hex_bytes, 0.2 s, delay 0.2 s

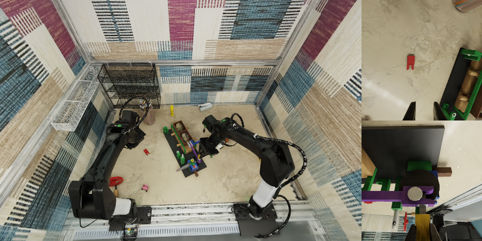R 103 754 364, -47 85 -23, 43 -1 -90, 15. L -226 701 427, 3 92 39, 68 -30 67, 20. Camera 889, 0 78 63, 100 0 0

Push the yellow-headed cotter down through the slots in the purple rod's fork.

80B80D8137F77FF805FFF800800800800800800C85
